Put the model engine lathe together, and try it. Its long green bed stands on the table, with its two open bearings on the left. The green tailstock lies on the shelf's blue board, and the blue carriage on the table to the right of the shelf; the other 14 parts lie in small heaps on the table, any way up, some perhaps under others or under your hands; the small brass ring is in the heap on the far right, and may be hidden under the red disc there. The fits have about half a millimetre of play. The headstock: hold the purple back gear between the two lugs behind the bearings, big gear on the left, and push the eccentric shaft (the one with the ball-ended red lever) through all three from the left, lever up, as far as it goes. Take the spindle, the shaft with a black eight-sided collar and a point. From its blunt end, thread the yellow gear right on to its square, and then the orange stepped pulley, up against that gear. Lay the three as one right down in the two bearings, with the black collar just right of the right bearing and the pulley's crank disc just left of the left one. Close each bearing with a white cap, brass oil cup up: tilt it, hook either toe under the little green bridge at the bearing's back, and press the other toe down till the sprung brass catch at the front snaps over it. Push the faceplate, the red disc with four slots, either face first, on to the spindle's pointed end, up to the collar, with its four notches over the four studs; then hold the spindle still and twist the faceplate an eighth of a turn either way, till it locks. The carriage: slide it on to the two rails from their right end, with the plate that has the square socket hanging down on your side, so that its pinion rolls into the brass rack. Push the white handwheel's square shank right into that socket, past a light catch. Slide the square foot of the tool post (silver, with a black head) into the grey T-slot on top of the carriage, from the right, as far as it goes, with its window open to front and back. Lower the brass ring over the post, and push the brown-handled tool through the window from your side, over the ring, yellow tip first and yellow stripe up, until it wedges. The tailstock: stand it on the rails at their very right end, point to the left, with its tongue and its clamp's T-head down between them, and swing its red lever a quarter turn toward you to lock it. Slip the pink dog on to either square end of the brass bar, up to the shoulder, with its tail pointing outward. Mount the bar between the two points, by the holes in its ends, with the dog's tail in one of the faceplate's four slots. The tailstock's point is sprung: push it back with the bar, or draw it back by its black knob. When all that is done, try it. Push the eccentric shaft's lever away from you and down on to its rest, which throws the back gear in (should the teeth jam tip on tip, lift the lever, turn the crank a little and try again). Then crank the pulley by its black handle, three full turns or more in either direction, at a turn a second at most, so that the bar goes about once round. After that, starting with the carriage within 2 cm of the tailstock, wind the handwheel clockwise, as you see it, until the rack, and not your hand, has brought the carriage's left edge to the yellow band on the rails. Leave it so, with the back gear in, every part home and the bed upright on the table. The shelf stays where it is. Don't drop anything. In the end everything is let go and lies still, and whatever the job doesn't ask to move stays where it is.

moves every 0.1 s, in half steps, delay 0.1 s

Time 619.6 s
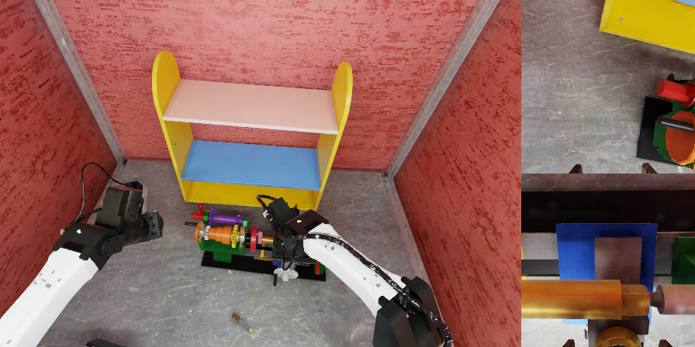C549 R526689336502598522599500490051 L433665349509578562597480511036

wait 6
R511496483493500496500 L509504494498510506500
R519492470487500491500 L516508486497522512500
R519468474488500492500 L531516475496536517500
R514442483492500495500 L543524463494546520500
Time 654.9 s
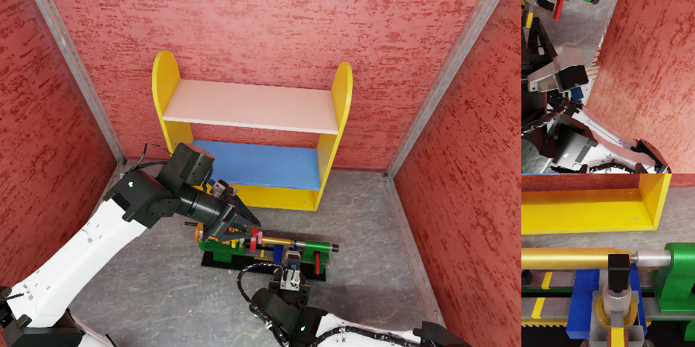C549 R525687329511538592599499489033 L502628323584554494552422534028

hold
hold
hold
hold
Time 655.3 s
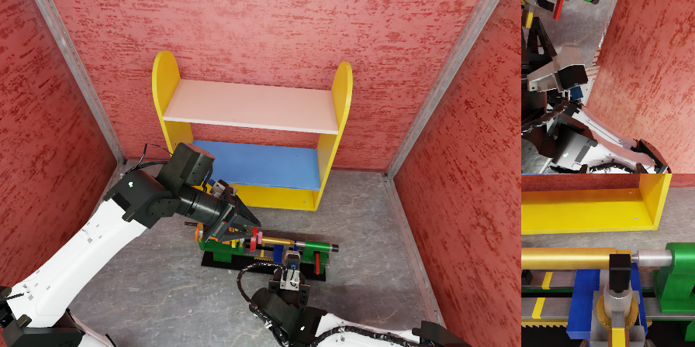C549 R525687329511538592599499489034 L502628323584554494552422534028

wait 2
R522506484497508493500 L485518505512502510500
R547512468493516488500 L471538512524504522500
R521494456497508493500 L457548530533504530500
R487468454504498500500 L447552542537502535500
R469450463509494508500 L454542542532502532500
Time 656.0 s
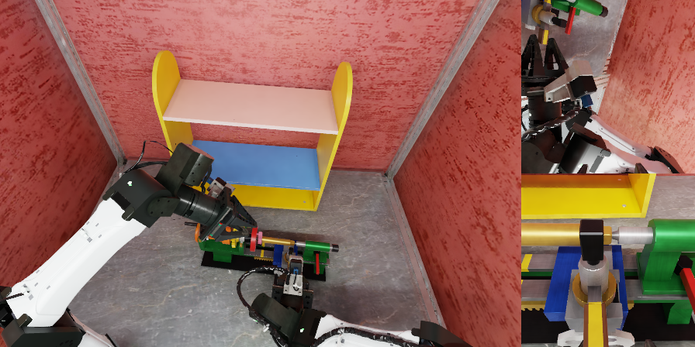C549 R527691324513542590599493488034 L498632327579561500559423525028

R479448482511500509500 L450544544535502534500
R497460493510504506500 L447548549538502537500
R506468499511506502500 L437552557542502541495
R503470499511504502500 L434556562544500543495
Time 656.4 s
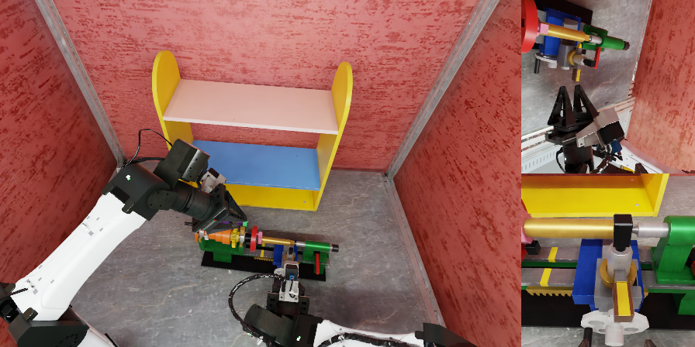C549 R524688321510542590599497490034 L491636335571570511569429512026

R503470499511504502500 L434562562545500545500
R502470501509504501500 L433566564544500547500
R500474500508504503500 L432554566547502545500
R499480502505502503500 L432540568551502542500
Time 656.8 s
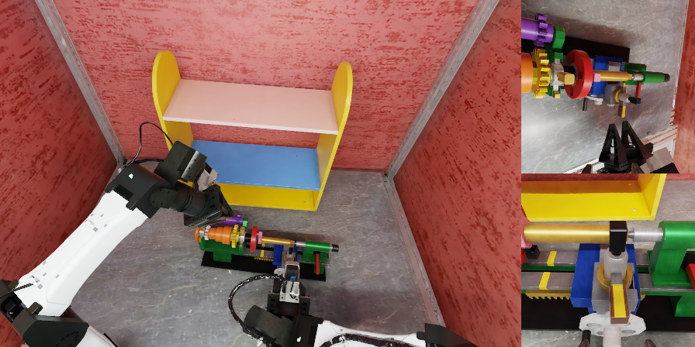C549 R525685321511539591599497489034 L483646344555580524582443501023

R500490500 L431534567554502542500
L432528566556502543500
L432524566556500543500
L432520568557500541500
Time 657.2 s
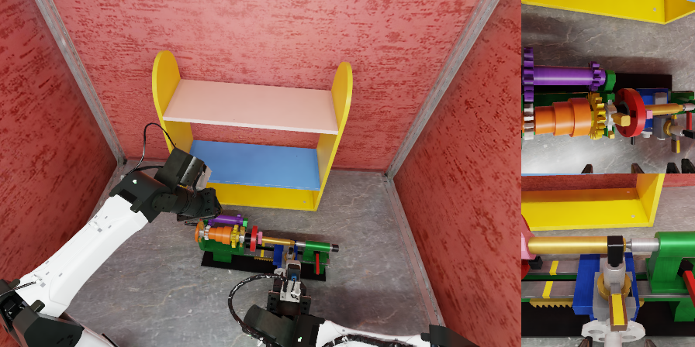C549 R525684321512538592599498488034 L474654352541582540591460489023

L432518568557500541500
L436512566553498539500
L450500556546500532500
L459498538534498524500
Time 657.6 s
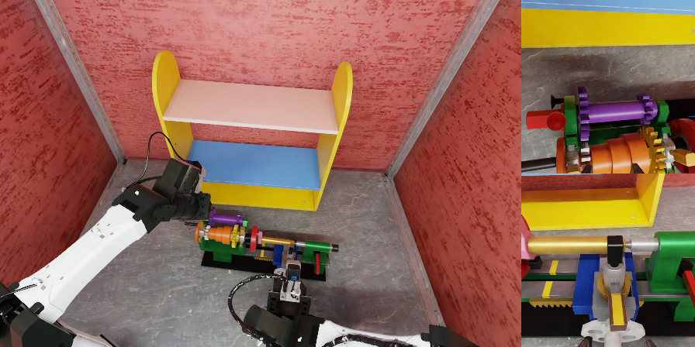C549 R525684321512538592599498488034 L466660360528579555596479482023

L465502521524498518500
L467508510516498515500
L471508505511498512500
L473506504510496511500
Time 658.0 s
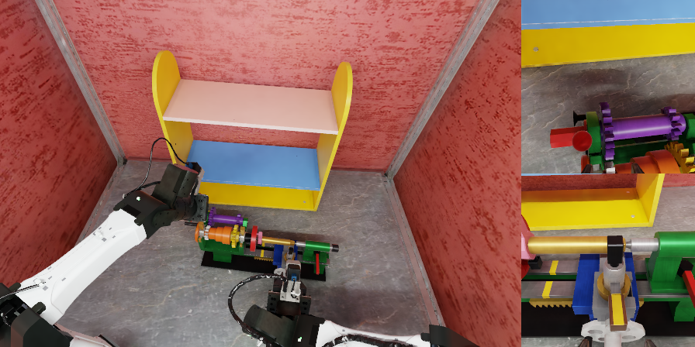C549 R525684321512538592599498488034 L463663363523577560597485481023

L476506501510496511500
L477506499508496510500
L475506498508496510500
L477504499508496510500
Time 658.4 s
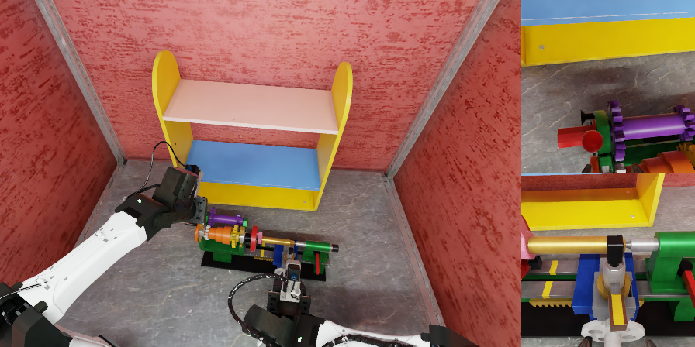C549 R525684321512538592599498488034 L462665363521577560597488481023

L477500499508498510500
L481496500509498508500
L483492501507498507500
L484492499508498505500
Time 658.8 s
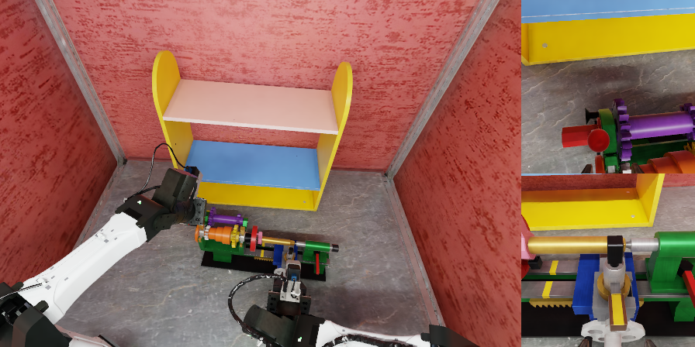C549 R525684321512538592599498488034 L461666363520578560598489481023

L484492499508496505500
L484492499508496505500
L487492499506498506500
L492496502
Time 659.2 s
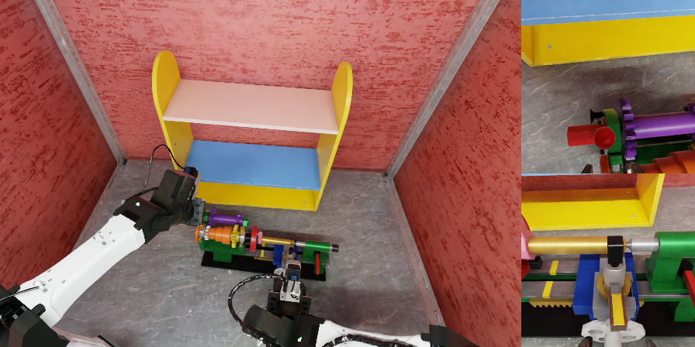C549 R525684321511538592599498488034 L459665362519576562598491482023

L496500502
hold
hold
hold
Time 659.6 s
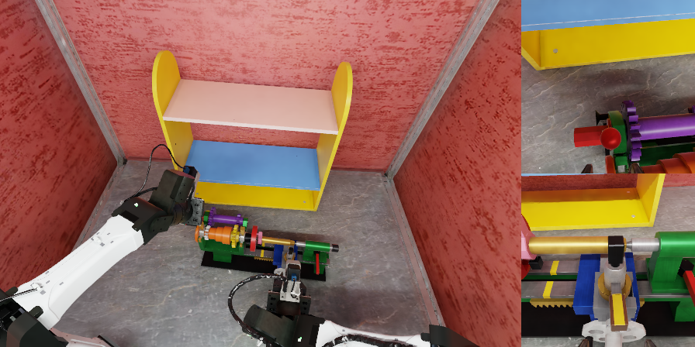C549 R525684321511538592599499488034 L459665363518576563598493481023

hold
L504512505
L507520512
L507520512
L505524515
L505526518
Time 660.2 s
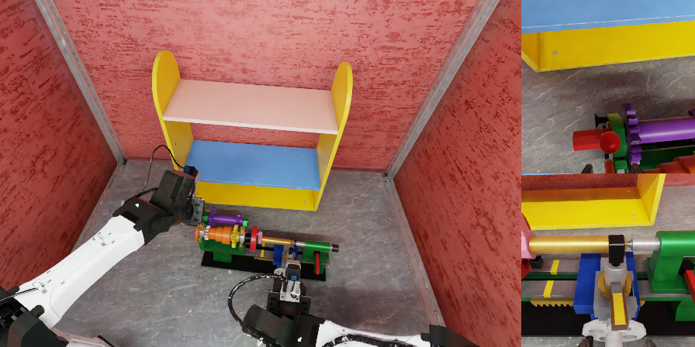C549 R524684321511538592599499488034 L459665364518575564598492481023

L505530518
L506528513
L507526512
L507524512
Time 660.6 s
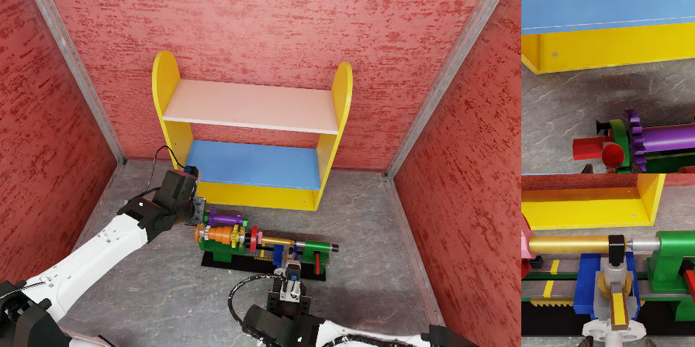C549 R524684321511538592599499488034 L459667366517575564598493482023

L509524513
L507528512
L506524509
L506520506
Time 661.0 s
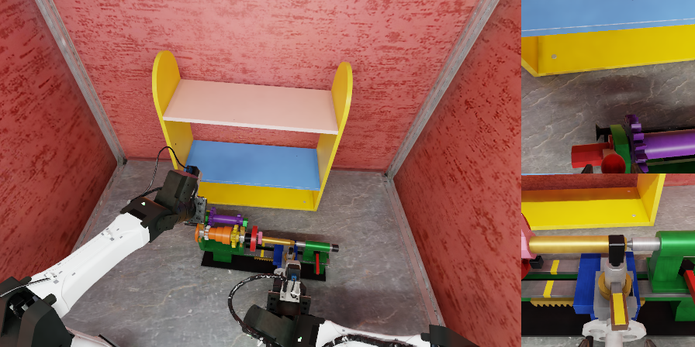C549 R524684321511538592599499488034 L459669367517575564598493482023

L507516504
L505516503
L505516503
L506514502
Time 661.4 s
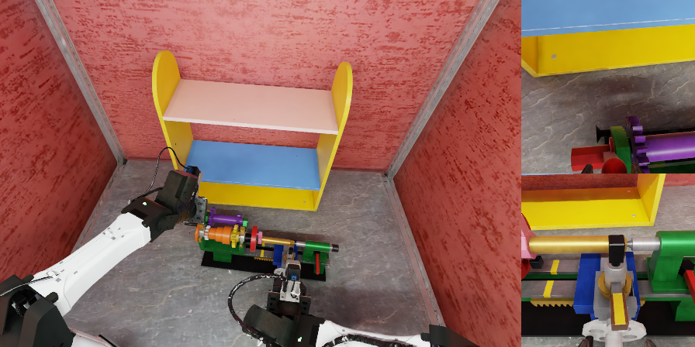C549 R524684321511538592599499488034 L460670368517575564598493482023

L504508500
L503502499
hold
hold
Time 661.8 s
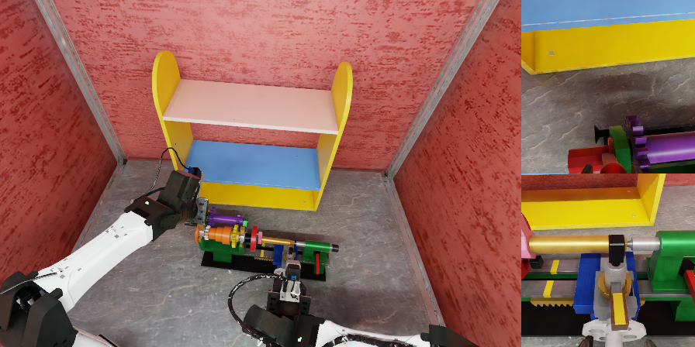C549 R524684321511538592599499488034 L460671368517576562598493482023

hold
L500500500500500500495
L500500500500498500495
L500500500500498500494
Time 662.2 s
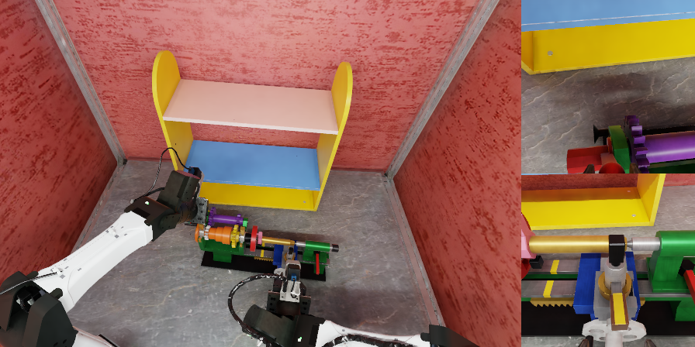C549 R524684321511538592599499488034 L460671368518576562598492481019

L500498500500498500494
L500498500500498500494
L500500500500498500494
L500500500500500500495
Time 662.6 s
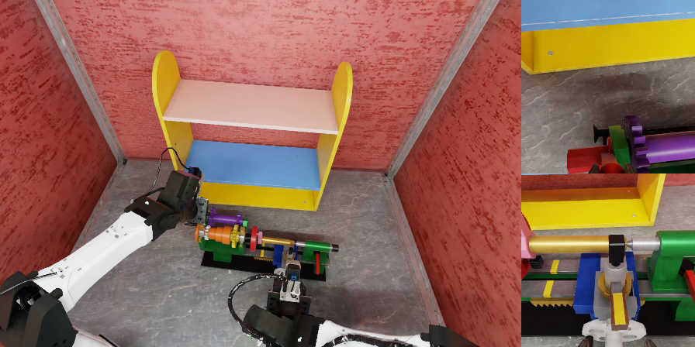C549 R524684321511538592599499488034 L460671368518576562598493481016

L500500500500500500495
L508506495492506497507
L516514489483514494500
L517514506478516490500
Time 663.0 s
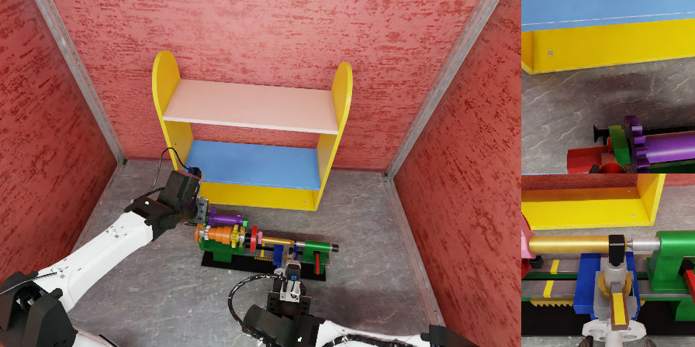C549 R524684321511538592599499488034 L460671368518577562598492481016

L518514521474518485500
L519520529472520484500
L519524529470520483500
L518530524470520483500
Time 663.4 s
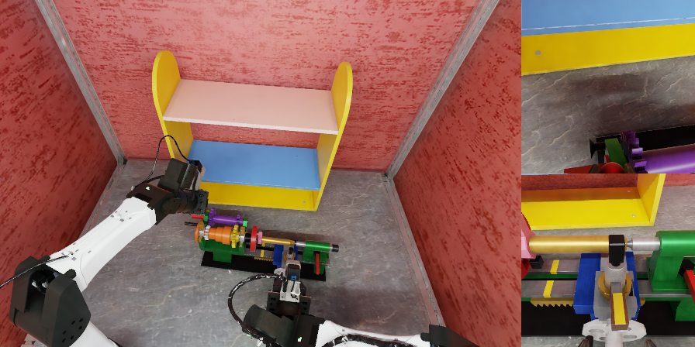C549 R524684321511538592599499488034 L461673374526581553596483479016

L518532521470520483500
L516536515473520483500
L517538511473520483500
L516540508473520483500
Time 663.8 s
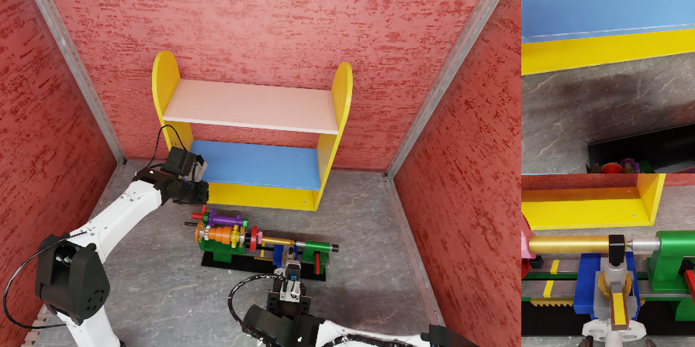C549 R524684321511538592599499488034 L462678380534584541594473477016

L516544505471520482500
L512544500475518484500
L508544498478516483500
L509536494481514485500
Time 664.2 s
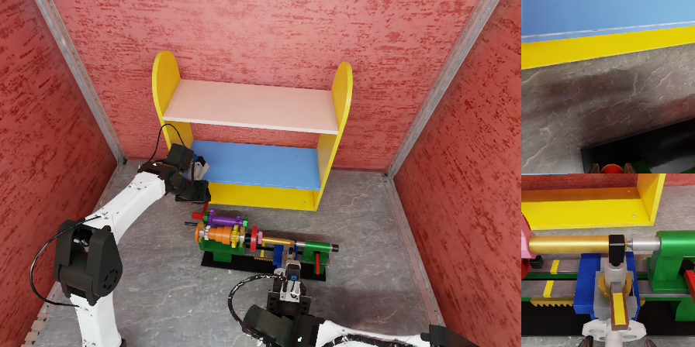C549 R524684321511538592599499488034 L462685383542586530590464477016

L508532491483514486500
L506530487483512486500
L507530485484512488500
L506534483483512489500
